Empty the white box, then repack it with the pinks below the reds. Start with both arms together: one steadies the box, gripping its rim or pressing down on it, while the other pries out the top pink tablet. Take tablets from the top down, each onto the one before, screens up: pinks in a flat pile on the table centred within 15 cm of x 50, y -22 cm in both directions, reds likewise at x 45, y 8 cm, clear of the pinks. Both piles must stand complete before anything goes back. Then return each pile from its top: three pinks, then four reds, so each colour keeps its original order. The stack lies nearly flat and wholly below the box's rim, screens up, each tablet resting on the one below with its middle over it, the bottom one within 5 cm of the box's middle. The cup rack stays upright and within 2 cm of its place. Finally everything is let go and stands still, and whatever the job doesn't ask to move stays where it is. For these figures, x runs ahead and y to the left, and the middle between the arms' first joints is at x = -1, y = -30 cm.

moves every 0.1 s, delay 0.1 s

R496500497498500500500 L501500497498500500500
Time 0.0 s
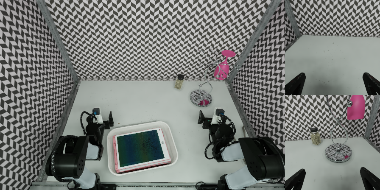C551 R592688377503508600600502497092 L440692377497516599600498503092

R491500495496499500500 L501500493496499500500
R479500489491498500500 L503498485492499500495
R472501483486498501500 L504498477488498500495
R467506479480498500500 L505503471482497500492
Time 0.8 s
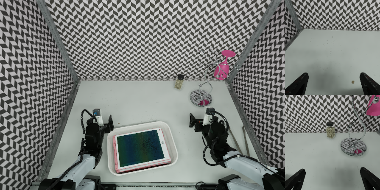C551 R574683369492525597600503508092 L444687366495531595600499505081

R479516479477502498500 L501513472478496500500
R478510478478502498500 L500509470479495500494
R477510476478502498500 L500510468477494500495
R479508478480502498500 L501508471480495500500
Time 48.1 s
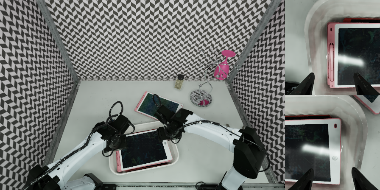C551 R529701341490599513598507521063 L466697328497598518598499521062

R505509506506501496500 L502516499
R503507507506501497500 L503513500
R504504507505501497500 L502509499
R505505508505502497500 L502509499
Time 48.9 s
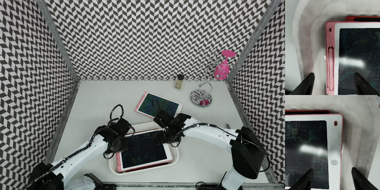C551 R529706340490598514597506522063 L466704328498598519598498521062

R506506507504502496500 L501506498
R507505507503502495500 L501504498
R508504507503502495500 L500504497
R508504507503502495500 L500504496
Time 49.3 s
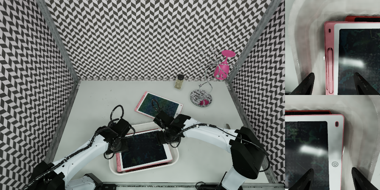C551 R528707340490598515597507523063 L466705329498598519598498521062

R508503506503502495500 L500504496
R508503506503502495500 L500504496
R508503506503502495500 L500504496
R508503506503502495500 L500504496
R508503506503502495500 L500504496
R508503506503502495500 L500504496
R508503506502502496500 L500502498
R507502504501502497500
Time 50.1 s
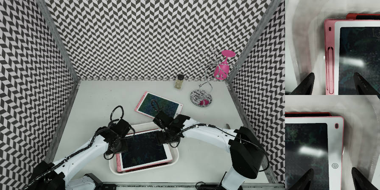C551 R528707340491598517597505522063 L466706328498598518598498521062

R506502503501501497500
R506502503501501497500
R506502503501501497500
R506502503501501497500
R506502502501501497500
R506502502501501497500
R506501502500501497500
R506501502
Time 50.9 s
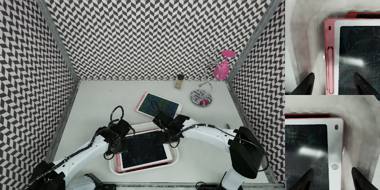C551 R528707341491598518597505522063 L466706328498598518598498521062

R506501502
R506501501
R506503501 L500502500
R506505500500501497500 L501504499
R505509499500501496500 L502508499
R504514498500501496500 L502513498
R504518496500500496500 L504515497501499499500
R504520495499500497500 L504516498
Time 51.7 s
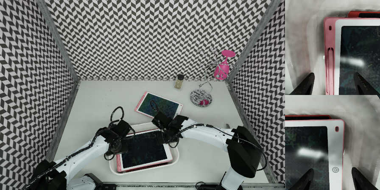C551 R527709341492598519597503522063 L467708328499598518598497521062

R505518494 L503514497501500498500
R506516494498501499500 L502512497
R504512493497501500500 L503508497500500499500
R502510492496500502500 L503505497500500499500
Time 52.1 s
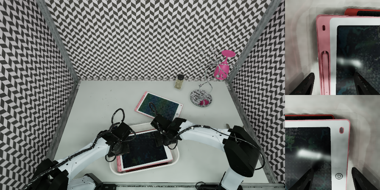C551 R526712342491597521597504522063 L469711328502598520597493521062

R497509491495500502500 L506503499
R491508490495500503500 L511502500500500498500
R485506490495499506500 L516500503501501496500
R479505490495498508500 L519499505501501495500
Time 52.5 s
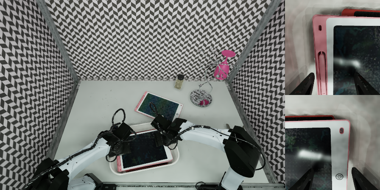C551 R526712342491597521598505521063 L470712328503598521597492522062

R473502490495497511500 L522495508503502492500
R467499490495496514500 L527492511504502488500
R466495491495495516500 L528489513506503485500
R464492490495494518500 L532486514507503482500
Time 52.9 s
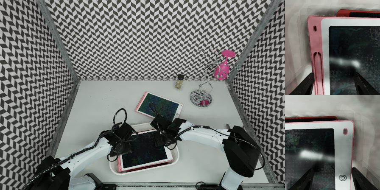C551 R525712342489597522598506521064 L471712329503598521597492522063

R465485490495494519500 L531480514507504481500
R465479490494494521500 L531475513507504480500
R467465490494494522500 L529463512508505479500
R468452490494493524500 L527453511508505479500
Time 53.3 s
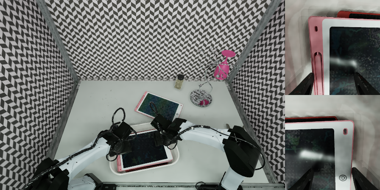C551 R525712342488597520598508520064 L471710329507598521597488523063

R469436490495493525500 L525441511508506480500
R469422493497493526500 L522433511508506481500
R467433494498493524500 L521448508506506484500
R470439497499494524500 L522455511505508485500
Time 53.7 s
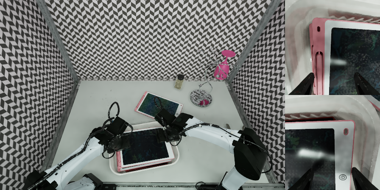C551 R526702342483597517597514517064 L472698331516595525595478523063

R474445500499495523500 L523459516505510487500
R479450510501498522500 L529462530507513488500
R482452519505501522500 L531467542509514489500
R480459515506500520500 L529477535508513490500
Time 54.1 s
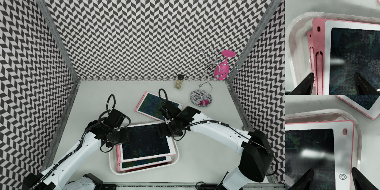C551 R528694345479596517597519513064 L473690335521595525595474519063

R481465517507500519500 L531482538509514490500
R481467523509502518500 L532481543511515491500
R482468526510503518500 L532481546512514491500
R483468531512505518500 L534481550513515491500
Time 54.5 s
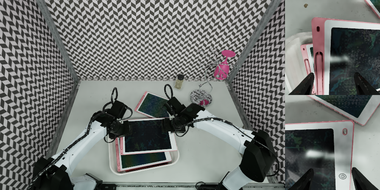C551 R532692350478595520598521507064 L477690345522595523596474512063

R483469534513506517500 L535480550514515490500
R483470533513506517500 L534480548513515490500
R484471535513506516500 L536480549513515490500
R484472536513506515500 L537481549513516490500
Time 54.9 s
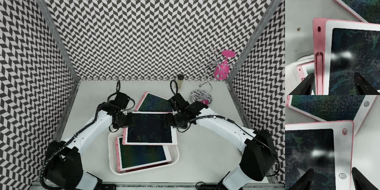C551 R536691357479594528598522498064 L480690357524594526597474503063

R483474535513506515500 L536481546512515490500
R482475537513506514500 L537481546512516490500
R482474540514507514500 L537481546512516490500
R481474539513506514500 L537481543511515490500
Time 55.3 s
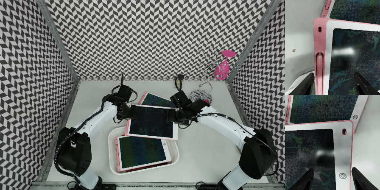C551 R540691365483592536597522489064 L485690370527592528596474493063

R482472542515506514500 L538482543511516489500
R482470543515507514500 L539482543511516489500
R481470542516506514500 L538482540510516489500
R481469544516507513500 L539483540510516490500
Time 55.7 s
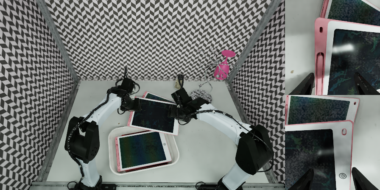C551 R544692373489590542596521480064 L489690383531590531595473484063

R481470545516507513500 L540483540509517490500
R480469544516506513500 L540484536509516490500
R481471544517506513500 L541488534507517490500
R481472545517506512500 L541491532506517490500
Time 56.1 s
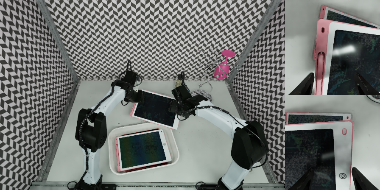C551 R547692381496588547593520471064 L494690398534587534593473475063

R480472543516505513500 L540490527505516490500
R478481542516505513500 L538502521504516491500
R477489540516504512500 L537512515503516491500
R475487534515502512500 L534509508503514492500
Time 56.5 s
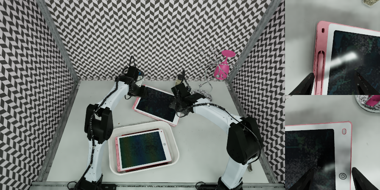C551 R550695388502586551591520463064 L498692409538585535590473467063

R473495530514499513500 L533517503502513492500
R471501526513498513500 L533519500503512492500
R470508524513497513500 L533522500504511491500
R469514522511496513500 L532531497503511492500
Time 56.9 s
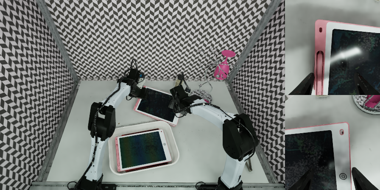C551 R551701391506584553589519459064 L499700412538586534590474464063

R468511521511495513500 L532532495503511493500
R467504521512495513500 L532526496503510493500
R467497522512495513500 L532517497504510493500
R468494521512495513500 L532512498505509493500
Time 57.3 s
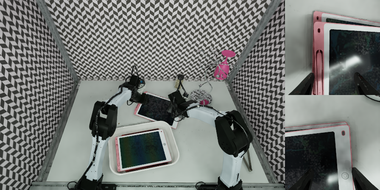C551 R550711393505584554589520460064 L501712411540586532588473462063

R476499513507495509500 L522513500505507496500
R481504508504496507500 L513515502504504498500
R483505505503496506500 L509515503503504498500
R483504504503496506500 L507518500501503499500
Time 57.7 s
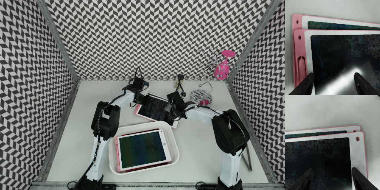C551 R547713396502581559589526462064 L507714411544583533585472456063

R484502503503496506500 L507519498500503500500
R483501504502496506500 L506522497499503501500
R484502503502496505500 L505525495499503501500
R484503503502496505500 L504526495498503502500
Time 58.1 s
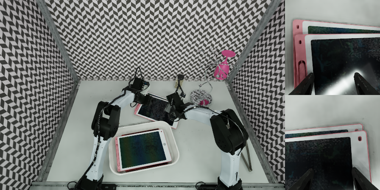C551 R546714397502580559589526462064 L507714412545582535585472455063

R485503502501496505500 L503526493498503502500
R486503501501496505500 L503526492496503502500
R486503500500496505500 L502526492496502502500
R486503499500496505500 L502526491495502503500
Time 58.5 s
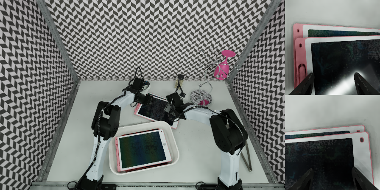C551 R546714397501580561589527462064 L508714413546581537585472454063

R487504499500496504500 L502526491495502503500
R487504499500496504500 L502526491495502502500
R487503499500496504500 L501526491495502502500
R487504499500496504500 L502526491495502503500
R487504499500496504500 L502526490495502503500
R486503499500496505500 L502526491495502502500
R487504499499496504500 L501526491495502502500
R487504499499496504500 L501526491495502503500
R487503499499496504500 L502526490495502503500
R487503499499496504500 L502526490495502502500
R487504498499496504500 L502526491495502502500
R487504498499496504500 L502526491495502503500
R487503499499496504500 L502526490495502503500
R487504499499496504500 L502525491495502503500
R487503499499496504500 L501526491495502503500
R487503499499496504500 L501526491495502503500
R487504499499496504500 L501526491495502503500
R487504499499496504500 L501526491495502503500
R487503499499496504500 L501526491495502503500
R487504498499496504500 L500525491495502502500
R487503498499496504500 L500525491495502502500
R488501499499497504500 L500521491495501503500
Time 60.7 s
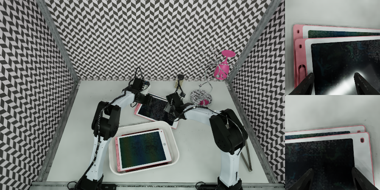C551 R546714398501579561589527463064 L508714413546580537584473454063

R490499499499497504500 L501517492495500503500
R493494499498498503500 L500508495495498503500
R497489499496499502500 L499499497495496504500
R503486496495500500493 L494492499496494505494
R507482495496501499493 L489485501498492506494
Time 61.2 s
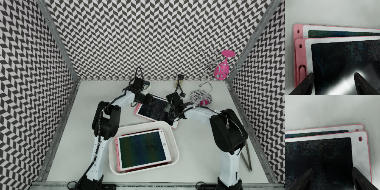C551 R546714396503581558589525462063 L508714413545582536585473455062

R513484491497500497490 L482485502502493507492
R516484488498500496494 L478485502504493507495
R513482490500499497500 L479484501505495506500
R511484489501497497500 L478485500505496506500
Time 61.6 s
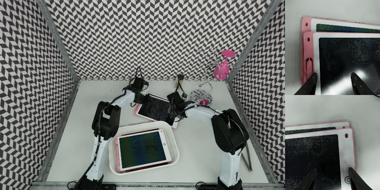C551 R551715393509585552589516458053 L504715412538585536589478460053

R508487491501496498500 L478486502505496505500
R506488492501496499500 L479486503506497505500
R504487495502497500500 L481487504506498505500
R503485497503497500500 L483487504506498504500
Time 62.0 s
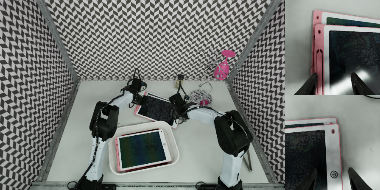C551 R555716388513586549591510459053 L500715411533586538591482462053

R500484499504497501500 L487487504505498503500
R500484499504497501494 L490483505506499502495
R501485499504497501494 L491481505507499502495
R501486499503497501500 L491480506507500502500
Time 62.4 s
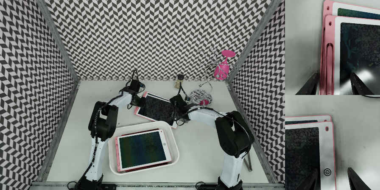C551 R557716386515586548591507459049 L496717410529588538592485463050

R498485502504497502500 L492480506507500502500
R497484504504497503500 L493479506506500501500
R496483504504497503500 L494480506506499501500
R495483504505497503500 L494480506506499501500
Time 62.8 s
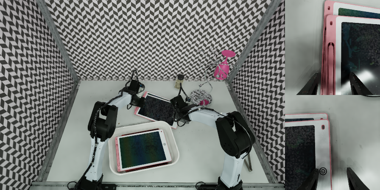C551 R559717385516586548591505460047 L495717410529588539592486463048

R494483504505498503500 L495480506506499501500
R494484504505498504500 L495480506506499501500
R494483505505498504500 L495480506506499501500
R493484505504498504500 L495480506506499501500
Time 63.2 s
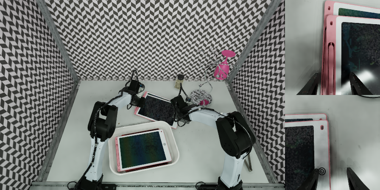C551 R559716385517586548591504460047 L495717410529587539592486463048

R493483505505498504500 L495480506506499501500
R493483505505498504500 L494480506505499501500
R493483505505498504500 L496480506505500500500
R493483505505498504500 L499482505504500499500
R493483505505497504500 L502485504504501499500
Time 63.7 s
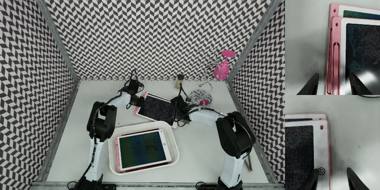C551 R559716385517586548591504460047 L493716411526587541593489464048

R493485505504498504500 L503487503503501499500
R494491504503498503500 L503487503503501498500
R494497503501498503500 L504487503503501498500
R494497503501498503500 L504487503503501498500
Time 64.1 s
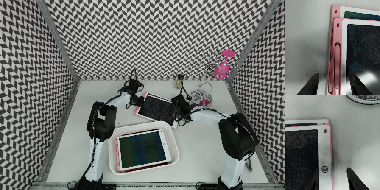C551 R559713386516585551591507460047 L493716411526587542593490464048

R494497502501498503500 L504487503503501498500
R494497502501498503500 L504487503503501498500
R494497502501498503500 L504487503503501498500
R494497502501498503500 L504488502503501498500
R494497502501498503500 L504490502
R494498502501498502500 L503494501
R495498502 L503498501
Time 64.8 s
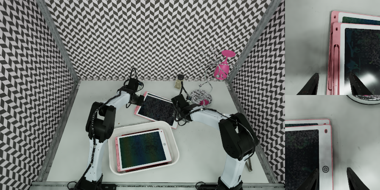C551 R558713386515585551592508461047 L493713412526586543593490464048

R497499501 L503500501
R498499501 L503500501
L503500501
R498501501 L503502501
R498502501 L504504501
R497506501 L505509501
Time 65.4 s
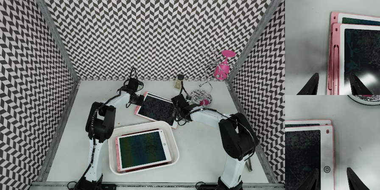C551 R558713386514585552592509461047 L493712412526586544593490464048

R496511501 L506514500
R495517501499501501500 L507520500499502499500
R494522501 L508526500
R493526501 L509529500
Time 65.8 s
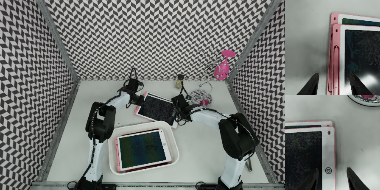C551 R558713387513584553592510461047 L493713412527585545593490463048

R493528500497501500500 L510535498498502500500
R491524500 L511536496497502500500
R490520501 L513534494496503500500
R487514503 L517527493496503500500
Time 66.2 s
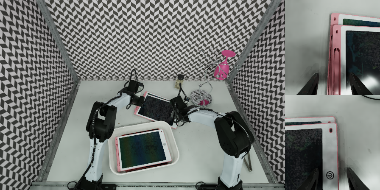C551 R556717388513584553592510462047 L494716413528584546592490463048

R485513505499501501500 L519523492496503499500
R482511506499500502500 L522520490496503498500
R481509506499500503500 L524520489495503497500
R476505508501499506500 L527519487494505495500
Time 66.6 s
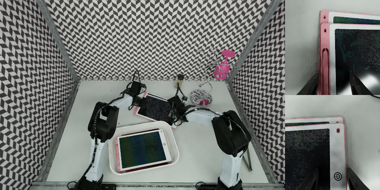C551 R553717390512583554592511462047 L498717412529584546591490460048

R469502511503497509500 L533519483493507493500
R461496513506495513500 L541517478491510490500
R454490516508493516500 L548516473490512487500
R451486517510492519500 L551514471489513485500
R448481518511491522500 L554511469487515483500
R448475519512491524500 L554504469486515481500
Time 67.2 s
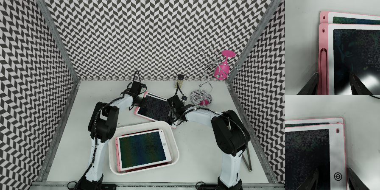C551 R553717390513583554591511461047 L498717412529584546591490461048

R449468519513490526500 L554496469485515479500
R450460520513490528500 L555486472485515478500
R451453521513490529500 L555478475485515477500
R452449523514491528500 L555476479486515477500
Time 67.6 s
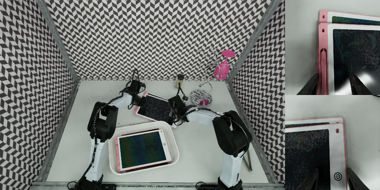C551 R553716390509583555591515461047 L498714411532585542591485461048

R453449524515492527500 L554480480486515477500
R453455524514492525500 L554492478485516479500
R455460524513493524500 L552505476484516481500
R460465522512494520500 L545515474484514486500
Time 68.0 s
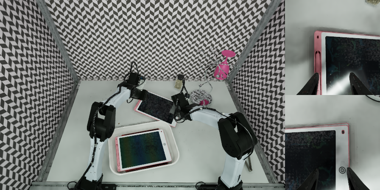C551 R549709393497581559589529465047 L504703414546580539586473456048

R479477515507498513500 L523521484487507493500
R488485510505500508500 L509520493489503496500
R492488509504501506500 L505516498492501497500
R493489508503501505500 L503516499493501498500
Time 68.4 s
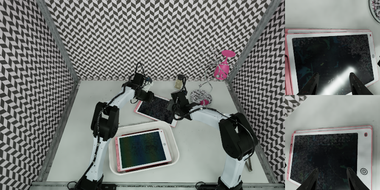C551 R543705396486576563586540470047 L513703409555578528578463450048

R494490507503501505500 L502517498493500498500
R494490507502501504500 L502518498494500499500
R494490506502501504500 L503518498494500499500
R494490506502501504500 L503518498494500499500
